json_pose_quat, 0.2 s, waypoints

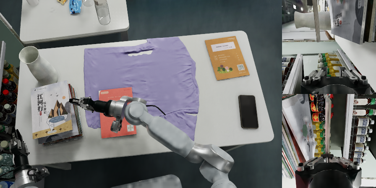R 567 225 154, 41 91 -11, 5 10 99, 4. L 499 463 108, 96 21 -18, -18 -4 -98, 30. Camera 185 -4 1133, 33 -7 -94, -20 -98 0
{"right": {"position": [0.567, 0.225, 0.154], "rotation": [0.141, 0.158, 0.727, 0.653], "gripper": 0.004}, "left": {"position": [0.499, 0.463, 0.108], "rotation": [0.498, -0.599, 0.483, -0.400], "gripper": 0.030}}

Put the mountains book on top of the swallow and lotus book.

{"right": {"position": [0.568, 0.225, 0.152], "rotation": [0.142, 0.159, 0.726, 0.653], "gripper": 0.000}, "left": {"rotation": [0.498, -0.600, 0.483, -0.400]}}
